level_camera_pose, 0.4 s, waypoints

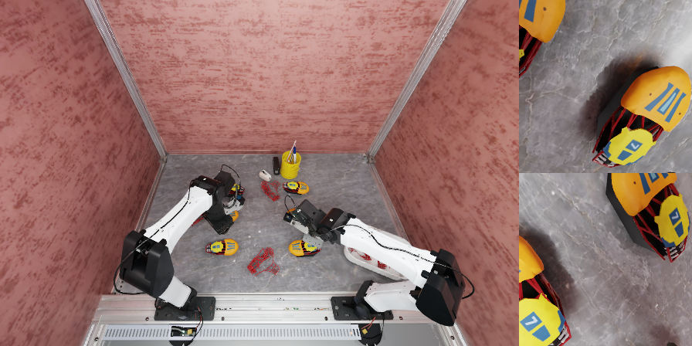R 204 759 349, 8 90 43, 40 -42 81, 55. L -139 754 357, 0 100 -1, 68 -1 -73, 56. Camera 888, 1 77 63, 100 -1 0
R551690337508590543540458581055 L465688339500600499568499427056

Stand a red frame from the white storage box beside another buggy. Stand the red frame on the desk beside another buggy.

R586686344543590510526476594056 L477690332500600499569499428057
